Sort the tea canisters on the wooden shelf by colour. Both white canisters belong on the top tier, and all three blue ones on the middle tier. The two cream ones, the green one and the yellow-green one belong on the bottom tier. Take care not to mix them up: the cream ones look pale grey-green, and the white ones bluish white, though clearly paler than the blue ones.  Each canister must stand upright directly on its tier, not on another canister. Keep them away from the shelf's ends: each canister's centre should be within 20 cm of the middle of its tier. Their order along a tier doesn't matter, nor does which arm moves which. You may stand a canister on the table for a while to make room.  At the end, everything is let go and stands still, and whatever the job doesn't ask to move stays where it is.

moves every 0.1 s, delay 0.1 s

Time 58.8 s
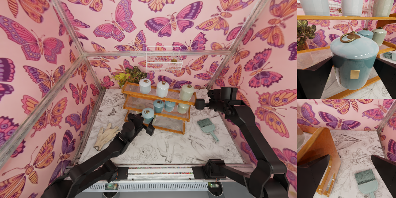C551 R593634352496564577600501504086 L503649334556516582583499444074

L493496511500499500490
L494497511
L493498513
L494498513500499500490
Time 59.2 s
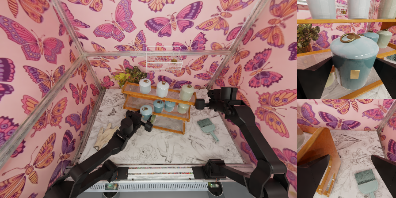C551 R593634352496564577600501504086 L500647339555516582583499445074

L494500513
L495500513500498500490
L495501514
L496500514
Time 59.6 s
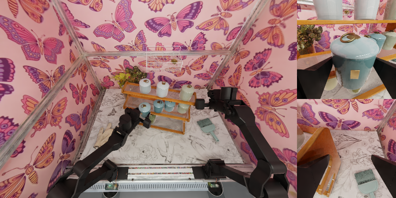C551 R593634352496564577600501504086 L498647344553516583584498446074

L495502515500499501490
L497501514
L497502514500498501490
L498502514
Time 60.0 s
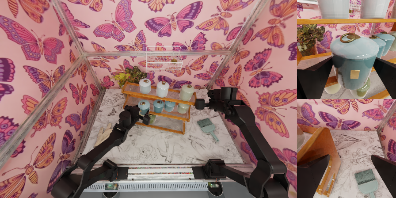C551 R593634352496564577600501504086 L497647350552516584585499447074

L499501514
L500502513
L500502509
L500501508
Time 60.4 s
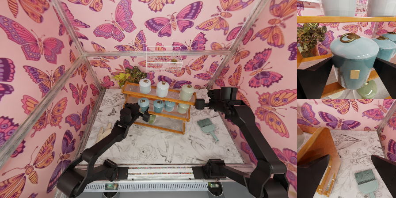C551 R593634352496564577600501504086 L496648355551516584586499449074

L500501509500499500490
L501502509
L501501509
L500501508
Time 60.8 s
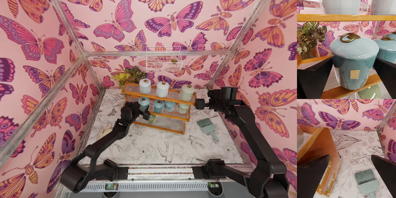C551 R593634352496564577600501504086 L497649358551516585586499449074

L499501508
L501501507
L500501504
L501501503500499500490
